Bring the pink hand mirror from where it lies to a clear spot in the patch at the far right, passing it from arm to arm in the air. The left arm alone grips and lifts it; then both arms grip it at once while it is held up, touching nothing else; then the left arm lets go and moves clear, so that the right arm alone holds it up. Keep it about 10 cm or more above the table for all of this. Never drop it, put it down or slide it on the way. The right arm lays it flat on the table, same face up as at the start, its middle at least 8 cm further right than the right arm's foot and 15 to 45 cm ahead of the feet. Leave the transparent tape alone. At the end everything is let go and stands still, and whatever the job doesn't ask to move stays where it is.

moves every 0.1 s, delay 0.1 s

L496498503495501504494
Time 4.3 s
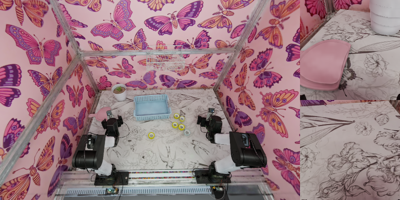C551 R605707377512544589599499487093 L426705376465536587593503536093

L493496506491503509494
L489491511487504513490
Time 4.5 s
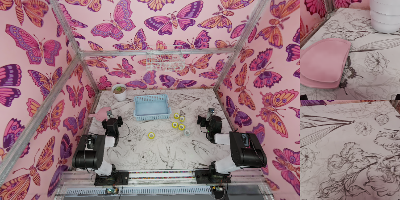C551 R605707377512544589599499487093 L426706375465538585593506535089

L486484515485505516493
L486484514483507517490
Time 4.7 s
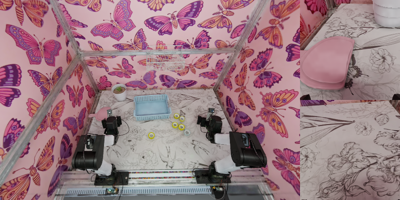C551 R605707377512544589599499487093 L424705377464542583593514534082

L486489511480508517493
L486493508478509517490
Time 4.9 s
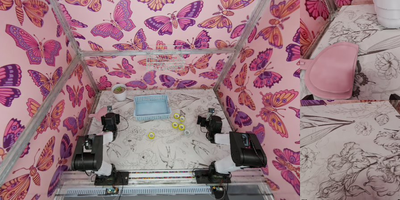C551 R605707377512544589599499487093 L422703380462545581592524530076

L487494508478510516494
L487494507478511516491
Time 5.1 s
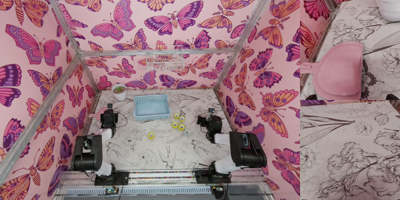C551 R605707377512544589599499487093 L419702381461550578591534524070

L487496507477511515493
L487499506476512514490
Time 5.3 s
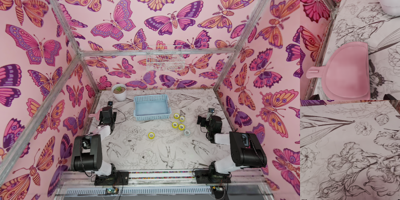C551 R605707377512544589599499487093 L417700382461554575589543516064

L486502506476512514493
L486502504476513513500
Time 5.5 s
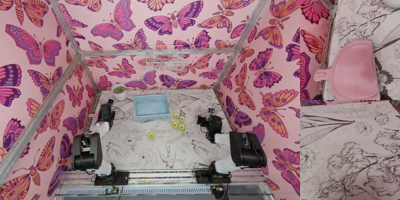C551 R605707377512544589599499487093 L414699384460559571586550507058

L486502503476513513500
L487501503476514512500
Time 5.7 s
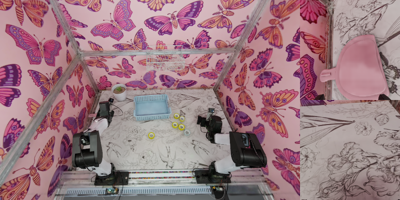C551 R605707377512544589599499487093 L412699385460564566583556496056

L487501503476514511500
L486502502476515510500
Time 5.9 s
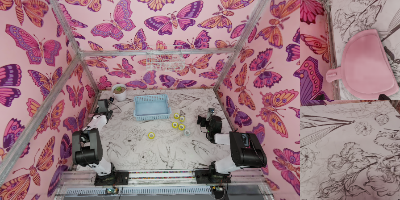C551 R605707377512544589599499487093 L409699385460568561579560485056

L486502501476515509500
L486503500476516508500
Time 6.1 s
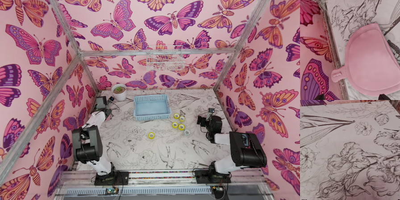C551 R605707377512544589599499487093 L407698386460572556574562473056

L487503499476516507500
L487504498476517506500
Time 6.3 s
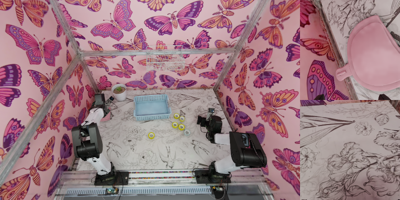C551 R605707377512544589599499487093 L404698387460576551569561462056

L487504497476517506500
L487505496476518504500
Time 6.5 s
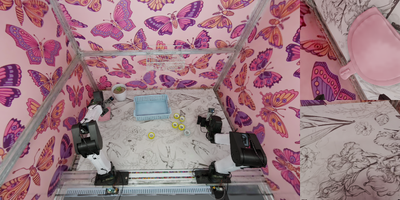C551 R605707377512544589599499487093 L402698387461580546563559450056

L487506495476518503500
L487507494476519502500
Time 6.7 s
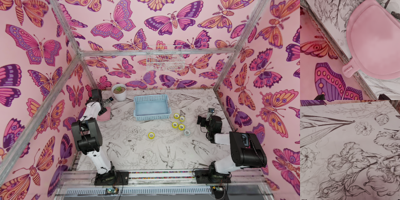C551 R605707377512544589599499487093 L399698388462583540557555440056

L488507493476519501500
L489508493476520500500
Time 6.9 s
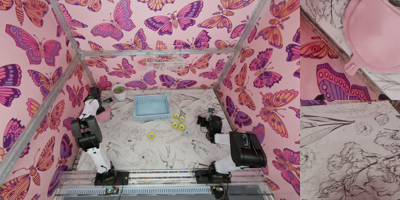C551 R605707377512544589599499487093 L396699388463586534551550430056

L489509493476520499500
L489510492476520498500
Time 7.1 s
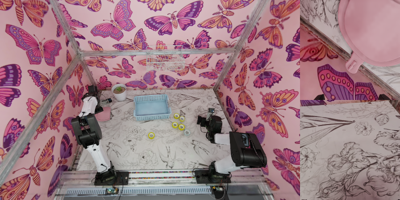C551 R605707377512544589599499487093 L393699389465589529544543421056

L489512491476521497500
L489513491476521496500
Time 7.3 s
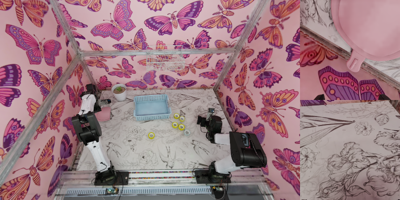C551 R605707377512544589599499487093 L390700389467592523536535413056

L489515490476521494500
L491517491478519493500
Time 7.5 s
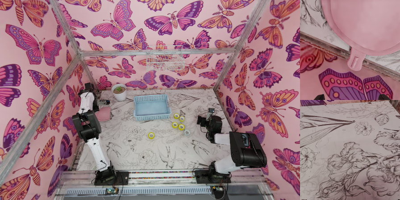C551 R605707377512544589599499487093 L387701390469593517527526407056

L494519489481517493500
L497518488483514493500
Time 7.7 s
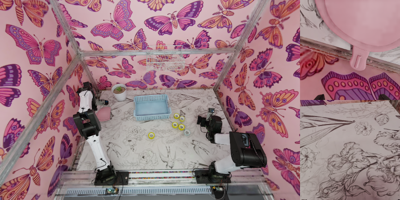C551 R605707377512544589599499487093 L384703391471595513520519404056

L500514488486511493500
L501511491489508494500
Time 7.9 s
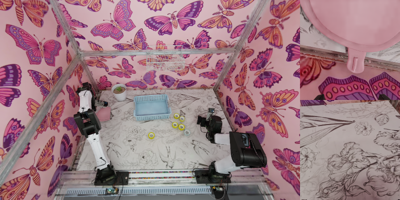C551 R605707377512544589599499487093 L383705391473596508514512402056

L502511491491505495500
L502511492493504495500
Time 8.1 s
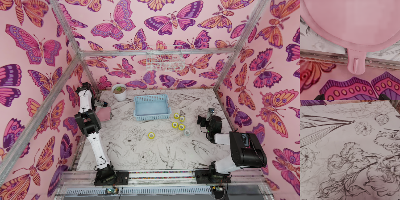C551 R605707377512544589599499487093 L382706391474596506510509401056

L502512493494503495500
L501512494494502496500
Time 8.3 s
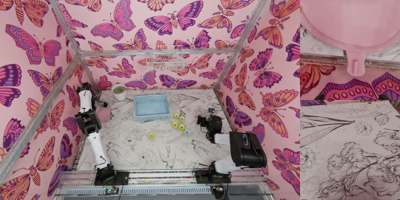C551 R605707377512544589599499487093 L382707391475597505508507401056

L501509494495501496500
L502507493496501496500
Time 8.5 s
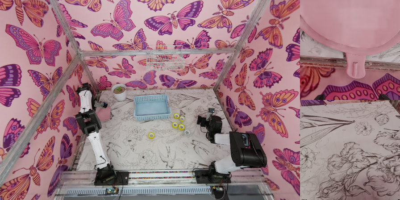C551 R605707377512544589599499487093 L382709392476597504507506400056

L503505491496500496500
L503504491496500496500
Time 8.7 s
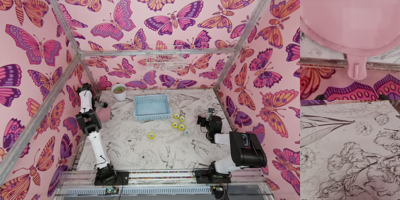C551 R605707377512544589599499487093 L381709392476597504507506400056

L503504491496500497500
L503504492496500497500
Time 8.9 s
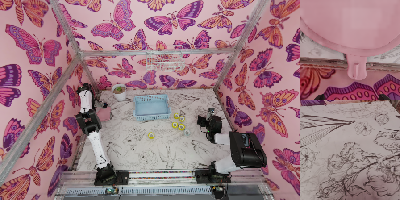C551 R605707377512544589599499487093 L381709392476597504507505400056

L502503493497500497500
L502503495498500498500
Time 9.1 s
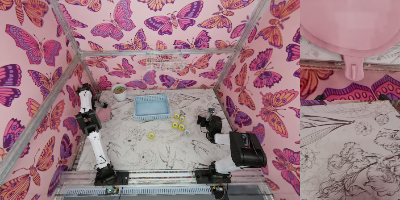C551 R605707377512544589599499487093 L382709391477597502507504400056

L501502498
hold
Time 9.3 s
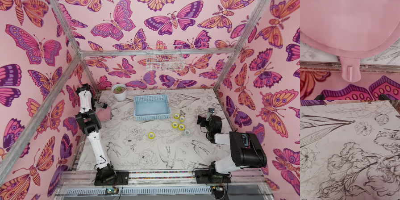C551 R605707377512544589599499487093 L382710390478598501507503400056

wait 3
L496508502
L492515503
L490522503
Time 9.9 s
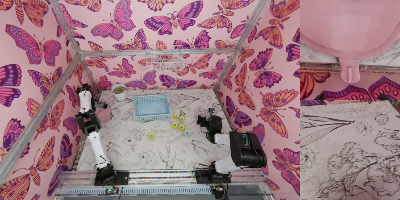C551 R605707377512544589599499487093 L382711390479598501507502400056

L490524504
L493519503
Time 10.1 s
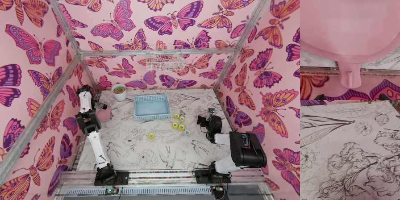C551 R605707377512544589599499487093 L381714390479598500507501400056

L495516505
L497513505
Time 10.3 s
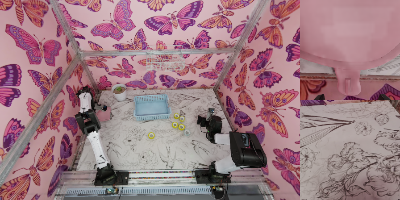C551 R605707377512544589599499487093 L380717389479598499507500400056

L497512505
L498510504
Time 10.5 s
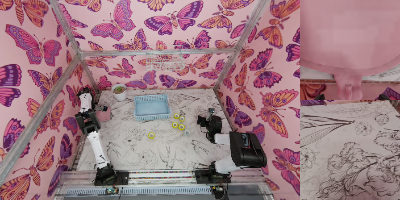C551 R605707377512544589599499487093 L380719390479598499507500400056

L498508504
L498508503
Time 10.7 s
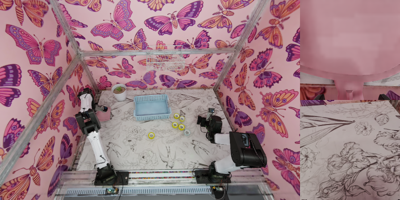C551 R605707377512544589599499487093 L380721390479598499507501400056

L498506503
L498508502
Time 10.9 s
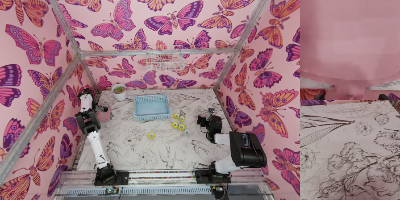C551 R605707377512544589599499487093 L380723390479598499507501400056

L498505503
L498501504
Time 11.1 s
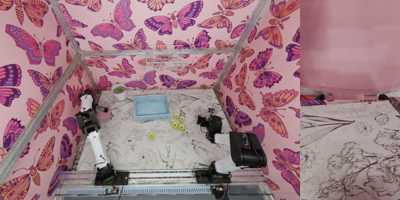C551 R605707377512544589599499487093 L380724390479598499507500400056

L498499503
L498499502
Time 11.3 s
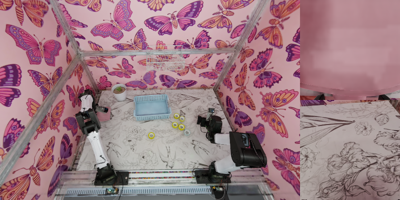C551 R605707377512544589599499487093 L380724390479598500507501400056

L498499501
L499499501
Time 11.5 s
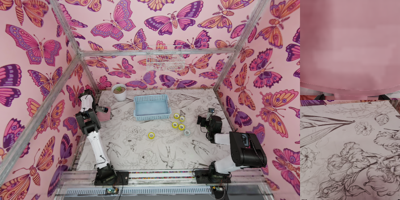C551 R605707377512544589599499487093 L379724390479598500507501400056

hold
L499498501
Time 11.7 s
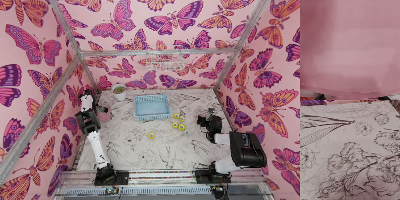C551 R605707377512544589599499487093 L379725390479598500507501400056

L499497501
L499497501
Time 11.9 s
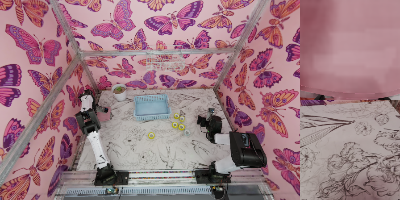C551 R605707377512544589599499487093 L379725390479598500507502400056

L499497501
L499497501
L499497501
L499497501
L499497501
L499497501
L499497501
L500498501
L500498500
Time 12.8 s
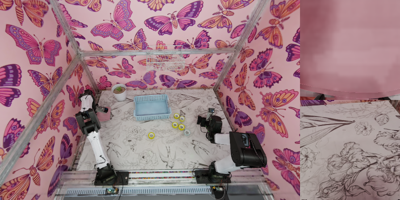C551 R605707377512544589599499487093 L379725391479598501507502400056

L501498500
L500498500
L501498500
L501498500
L501498500
L500498500
L501498500500501500460
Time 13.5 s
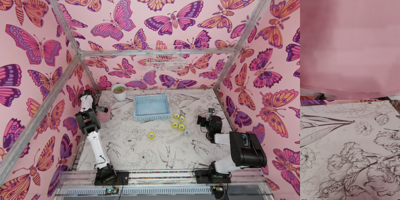C551 R605707377512544589599499487093 L379725391478598501507502400056

L500498500500501500460
L500498500500501500463
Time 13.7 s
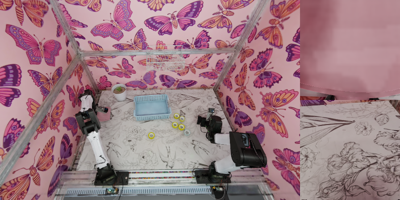C551 R605707377512544589599499487093 L379725391478598501507502400034

L500498500500500500469
L501498500500500500469
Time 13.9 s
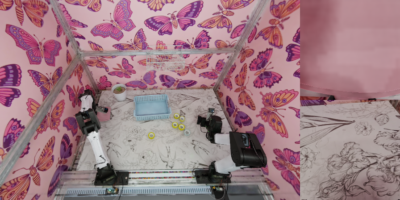C551 R605707377512544589599499487093 L379725391478598501506502400032

L500498500500500500469
R494495498500498500493 L502488498
R487491495500496499494 L504479497500499499490
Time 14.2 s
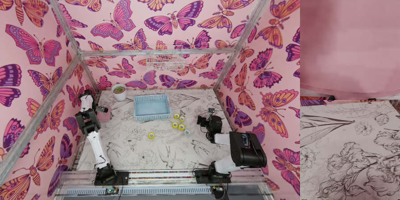C551 R605707377512544589599499487091 L379725390479598501506502400032

R481485493501495499490 L508468496501497499490
R475479491502493499493 L512461496503494499490
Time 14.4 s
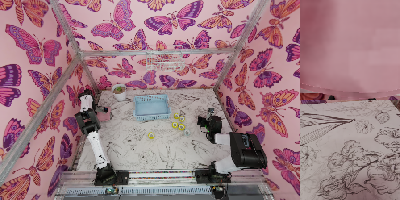C551 R605707376512545588599499487087 L380724390479598500506501400032

R473481489502492499490 L518461494503491498490
R474484487500492498493 L522463493503489498490
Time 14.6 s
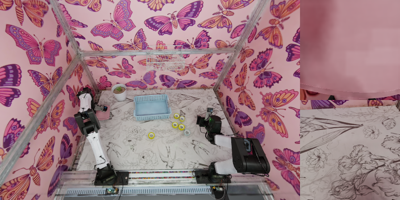C551 R599702376507543590600499492079 L380716389479598501509503400032

R474488486499492498490 L528468494503487497490
R474488486499492498493 L532472495503485496490
